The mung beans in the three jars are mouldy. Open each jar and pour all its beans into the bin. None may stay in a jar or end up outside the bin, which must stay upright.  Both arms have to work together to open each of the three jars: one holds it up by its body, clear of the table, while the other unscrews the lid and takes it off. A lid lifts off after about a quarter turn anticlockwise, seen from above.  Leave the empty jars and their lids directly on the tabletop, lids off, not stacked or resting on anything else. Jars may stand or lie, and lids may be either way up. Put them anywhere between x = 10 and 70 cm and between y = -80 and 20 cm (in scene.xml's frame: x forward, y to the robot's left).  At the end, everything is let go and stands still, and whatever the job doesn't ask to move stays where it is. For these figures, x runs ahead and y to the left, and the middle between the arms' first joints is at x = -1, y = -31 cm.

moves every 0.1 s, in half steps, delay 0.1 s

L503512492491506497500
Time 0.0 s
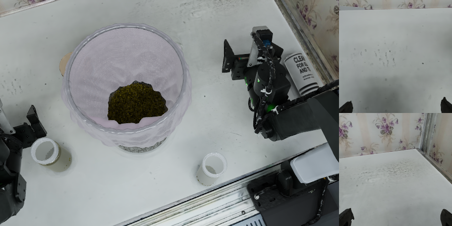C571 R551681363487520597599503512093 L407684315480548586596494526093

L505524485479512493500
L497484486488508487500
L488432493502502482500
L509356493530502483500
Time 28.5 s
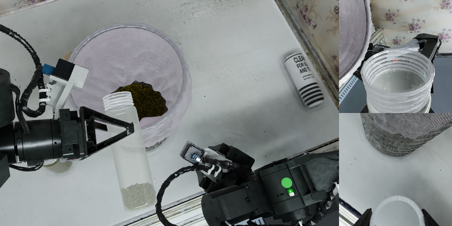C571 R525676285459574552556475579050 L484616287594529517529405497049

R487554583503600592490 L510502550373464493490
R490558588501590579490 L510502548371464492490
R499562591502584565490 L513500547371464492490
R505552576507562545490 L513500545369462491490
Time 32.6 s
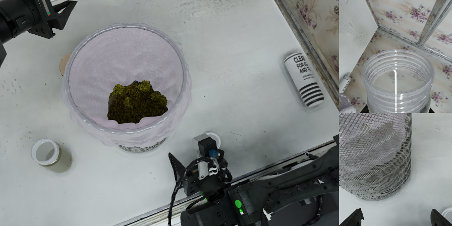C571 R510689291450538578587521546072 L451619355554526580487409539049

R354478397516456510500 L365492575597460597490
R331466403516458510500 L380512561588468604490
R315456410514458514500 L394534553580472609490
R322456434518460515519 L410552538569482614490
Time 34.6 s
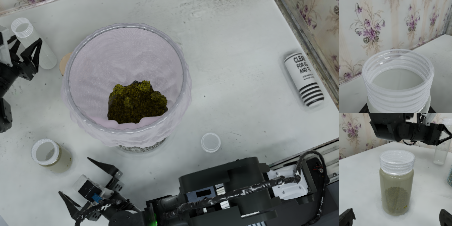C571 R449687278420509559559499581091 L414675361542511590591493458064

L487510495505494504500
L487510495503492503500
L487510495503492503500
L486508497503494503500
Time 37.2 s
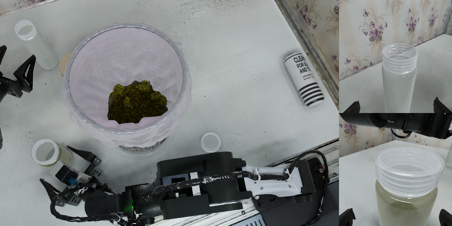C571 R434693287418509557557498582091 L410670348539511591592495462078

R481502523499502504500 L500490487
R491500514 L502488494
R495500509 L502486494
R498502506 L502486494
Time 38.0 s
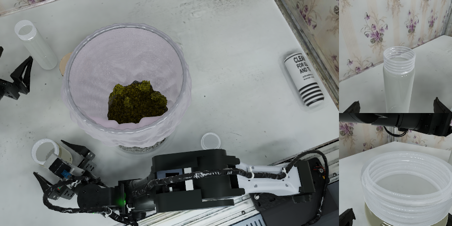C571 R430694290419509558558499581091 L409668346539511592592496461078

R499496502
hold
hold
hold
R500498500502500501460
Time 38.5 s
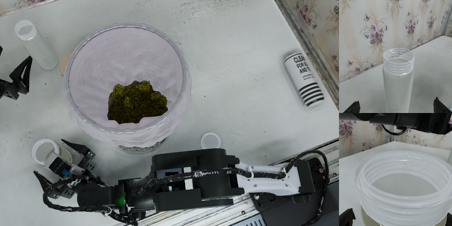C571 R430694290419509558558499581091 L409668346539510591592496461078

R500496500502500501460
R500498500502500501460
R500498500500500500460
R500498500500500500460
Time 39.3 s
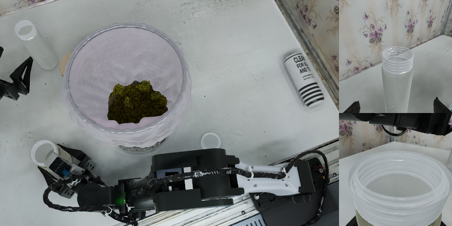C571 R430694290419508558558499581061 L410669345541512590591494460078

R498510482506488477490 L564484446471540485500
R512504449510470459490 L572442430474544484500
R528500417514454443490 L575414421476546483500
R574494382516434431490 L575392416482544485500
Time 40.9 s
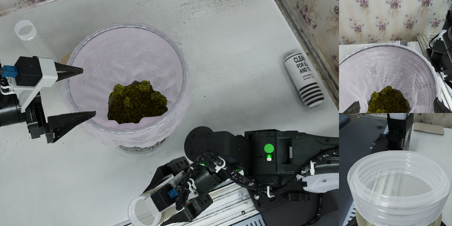C571 R499660261426551455447496584061 L469619300591533524525502403078

R596398547480488527490 L623494393514574531500
R569414544487498525490 L605498415510564525500
R553432542490504522490 L590498433508556520500
R536454524493504514490 L562498457504538512500
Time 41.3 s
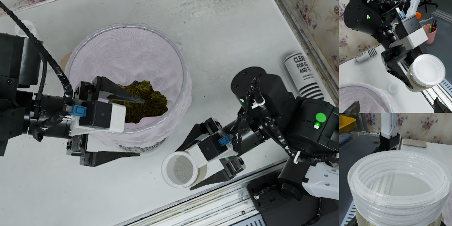C571 R510645276418538458452494588061 L491614284590543492484516403078

R525466513494502511490 L545496476502524507500
R518476496495498507490 L521502488496512505500
R514482486496494505490 L511504498494506504500
R513486481495492502490 L506508502492502504500
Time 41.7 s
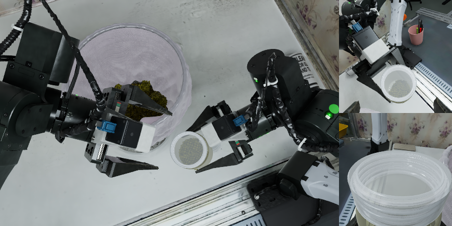C571 R512642281414534462457492590061 L498612279587546483471521407078

R512488479495492502490 L506510502492502504500
R511488481495494502490 L506510502492502504500
R511490481495494502490 L506510502492502504500
R510490484495494502490 L504508501492500504500
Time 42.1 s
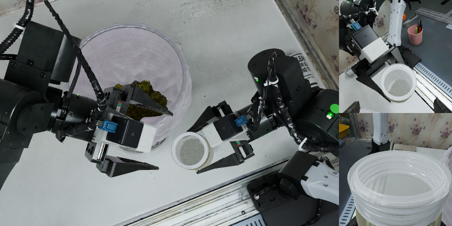C571 R513641281414533461456492590061 L498612279587546482470520407078

R507492488 L502504501
R503496492
hold
hold
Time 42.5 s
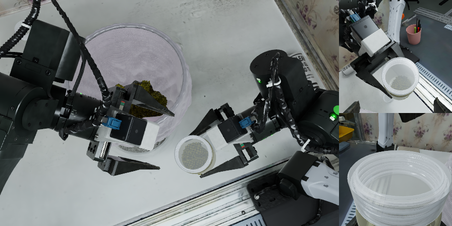C571 R514640279415531458454494589061 L499613280586547481469518407078

hold
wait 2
L516498521505492498500
L530496541510484497500
L552510527510488497500
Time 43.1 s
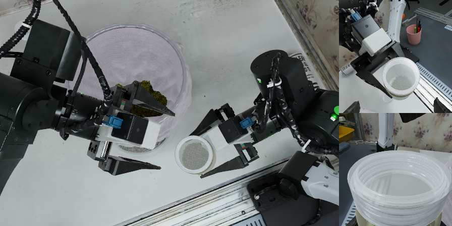C571 R514640279415531458454494589061 L500613280586547482471517406078

L564522504508492496500
L561526484505498498500
L551522478505500498500
L531514484506502496500
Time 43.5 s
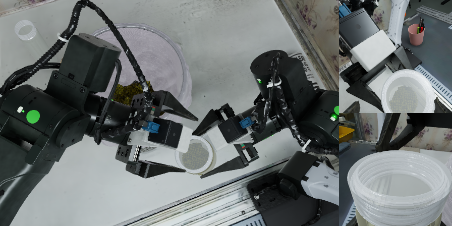C571 R514640279415531458454494589061 L510619279586548481471515406078

L518514485503502497500
L505502491
L500492494506500496500
L498488495508500496500
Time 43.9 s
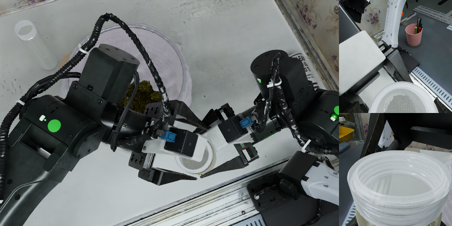C571 R514640279415531458454494589061 L513623277585548479469513406078

L496488494506500496500
L496488494506500496500
L496488494506500496500
L498490495506500496500
L499494497
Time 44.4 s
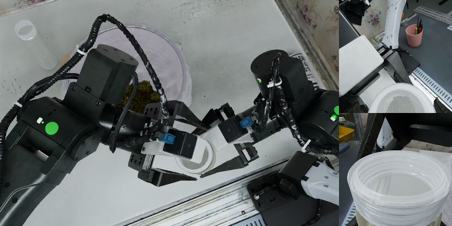C571 R514640279415531458454494589061 L513622277585548480469515406078

L499500502
L501504503
L499504502
hold
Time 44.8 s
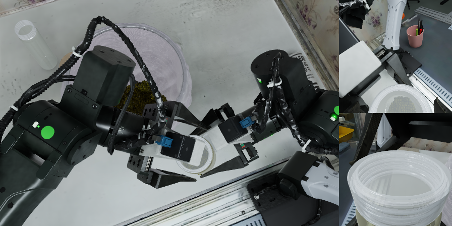C571 R514640279415531458454494589061 L513621276586547481469517406078

hold
hold
L501502498499500502460
L500502500499500502460
L500502500500500500460
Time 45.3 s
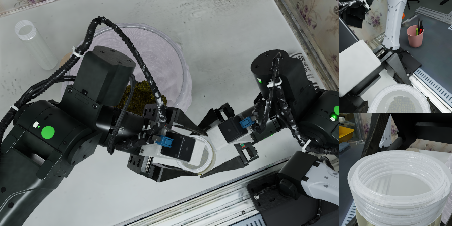C571 R514640279414531459455494589061 L513621276586547480469517406059

L501500503500500500460
L501500503500500500460
L502502501500500500460
L507494517501488498490
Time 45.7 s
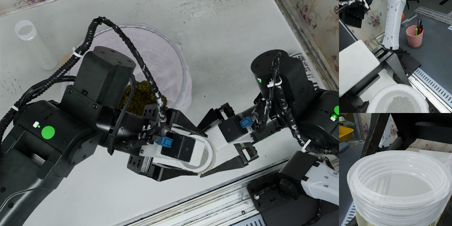C571 R514640279414531459455494589061 L513621276586547480469517406057

L511486534501478496490
L512478549499458491490
L513470564500444487490
L502470571496418482490
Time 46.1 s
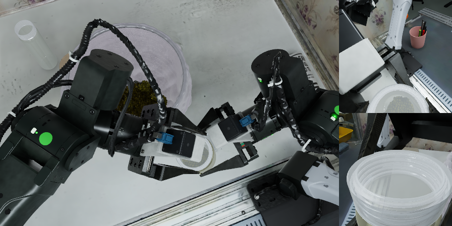C571 R514640279414531459456494589061 L513621277587546486477513404057

L492470582493396478490
L484476573492386476490
R501500496 L475482563489384477490
R501498496 L470486555489388477490
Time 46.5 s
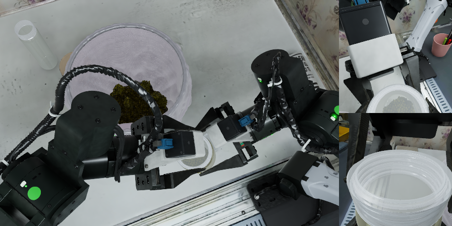C571 R514640280414532460456494590061 L513621278589542516514508401057

R501498496 L462488552489392477490
R501498496 L456496546488394479490
R501496496 L451504542487396483490
R501496498 L445508535486396484490
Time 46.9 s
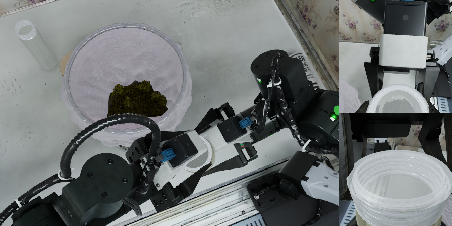C571 R514641279414532460455493589061 L513622278578538550554501416057

R501496498 L437510533486396484490
L445516523487402489490
R502496501 L450518516488406493490
R501496503 L462512510491422497490
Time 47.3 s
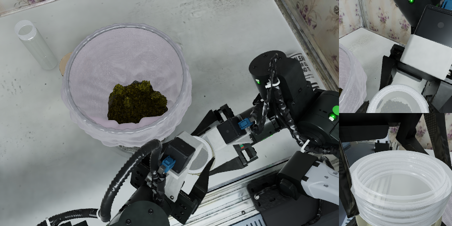C571 R514641278415532458454494589061 L512621277557536574581489442057

R501496504 L477508505492438499490
R501496504 L489504502496458501490
R499496504 L500500500497476503490
R499498504 L494504498497486508490
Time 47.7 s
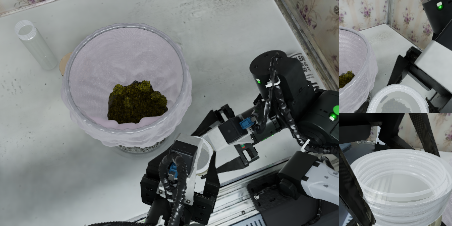C571 R514640278415531458454494588061 L512621277538537585593485465057

R497498503 L486508497497490514490
R497500503 L481496495498492512490
R497500503 L475484493500490513490
R497500503 L466472488502488507490
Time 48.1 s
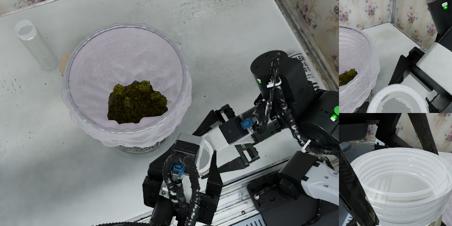C571 R514640278415531458454494588061 L512620277534539585594485469057

R499502504 L457468483502484505490
R499502504 L453482466502488505490
R499502504 L451488453503494503490
L461488456504498501490
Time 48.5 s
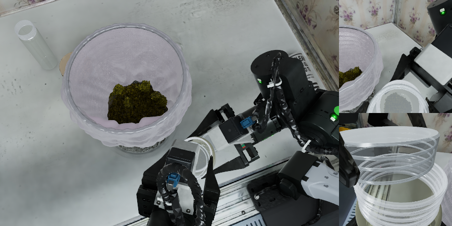C571 R514640278415531458454494589061 L510617273533540586594486470057

L469488468504500499490
L477494487506496502490
L481498500505494504490
L483498505506492502490
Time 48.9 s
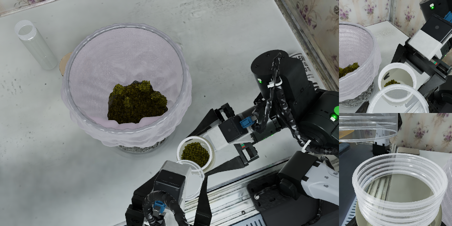C571 R514640279414531458454494589061 L508616267537540584593485467057

L483494507506492502490
L483494507506492502490
L485494507506492502490
L485494505506492500490
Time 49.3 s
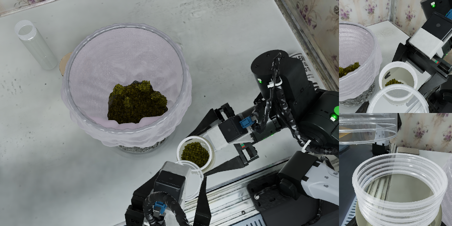C571 R514640279414531459455494589061 L508616267536540584593486467057

L489494502504494499490
L493496502
L497496501
hold
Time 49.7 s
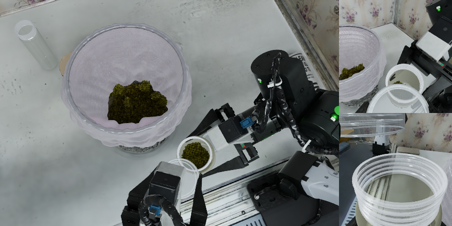C571 R514640279415531458454494589061 L506615267533538586594487470057

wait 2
L507502492497512501490
L512506485496524501490
R502498494483504489490 L497526478492542505490
R505496491464506481490 L487546472488556510490
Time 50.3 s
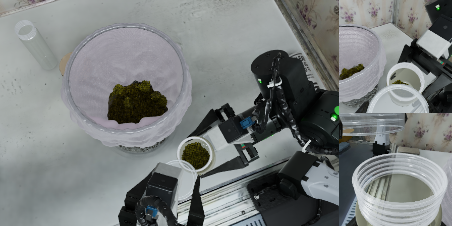C571 R514640279415531458455494589061 L505616266536539585593487466057

R504484489442512471490 L460576475486564516490
R502474488426516463490 L448596479485568518490
R495456490414518456490 L442618483484566520490
R492448493402520452490 L448618485486564516490
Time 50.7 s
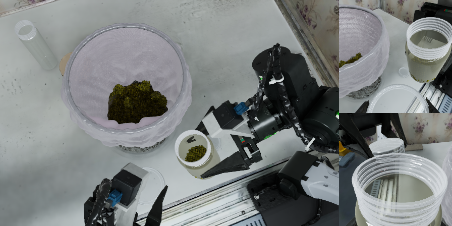C571 R514637278415532458462519591061 L491629266549548573586490449057

R485444499396522448490 L459608490492558510490
R482444502393522444490 L466600494498554506490
R474448512393526442490 L471588504508546501490
R470452519396528441490 L470578517516540497490
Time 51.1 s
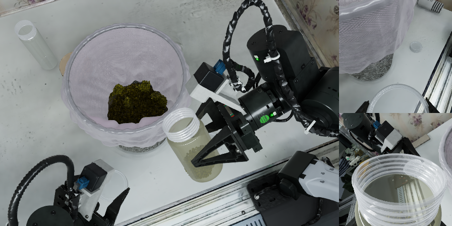C571 R511626279417532454483563575061 L475650269552558562580492441057

R463464527397532437490 L468570531525534501490
R459466532399534438490 L463564544533530503490
R453474536400536436490 L456550558540530506490
R450484539400536434490 L449540571548530509490
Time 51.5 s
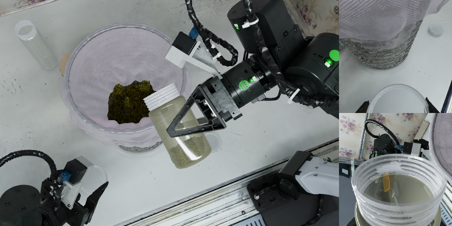C571 R504617284418532453514591538061 L462668275550559563580496440057

R449488537399534432490 L436544579542524509490
R447490534398534434490 L424552581535520508490
R451492529398534434490 L435556562525516502490
R453492525398534434490 L451558546518514498490
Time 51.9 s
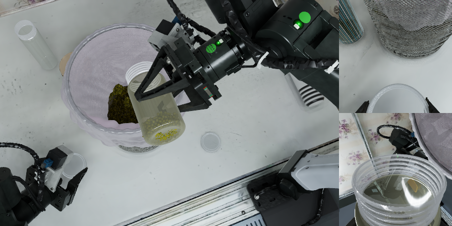C571 R495612292420534451544589490061 L446685285546559566582499443057

R454490528399536432490 L479544524516514497490
R454492528401536433490 L494528517516512497490
R453494530408536437490 L505516508514510497490
R455498531417534442490 L510514502511510493490
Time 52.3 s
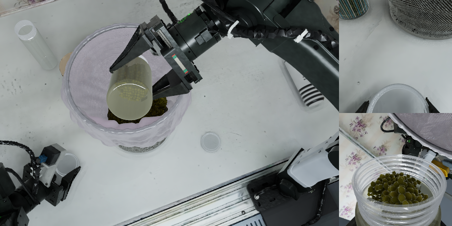C571 R486607299421534450560559446061 L440697287546562564583497444057

R458498527433528455490 L511508498507510492490
R463500527447522464490 L515504495505510491490
R472506518465514474490 L516496497505510491524
R478508513478508484490 L516494497505510491524
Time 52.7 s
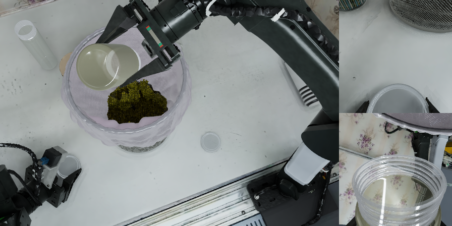C571 R479604305420534450559530425061 L440700286546562564583496444058

R487514506487504489490 L515492499505510491522
R491516501491502490490 L515492499505510491500
R494518500492502493490 L515492499507510492500
R494518500492500493490 L515492499507510492500
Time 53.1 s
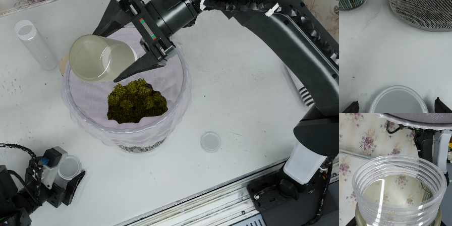C571 R478603306420533451558525422061 L440701286546562563583496444080

R494518500494500494490 L515492499505510493500
R494518500494500494490 L511492498504508495500
R494516500496500494490 L507494498503504497500
R494516500496500494490 L504498499
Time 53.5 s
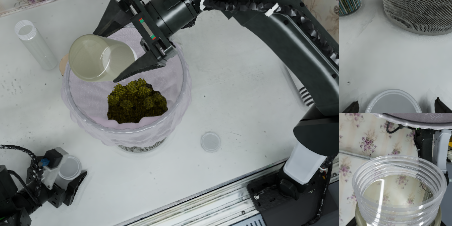C571 R477603306420533451558524422061 L441700286550559563580495441080

R496514501
R497510501
hold
hold
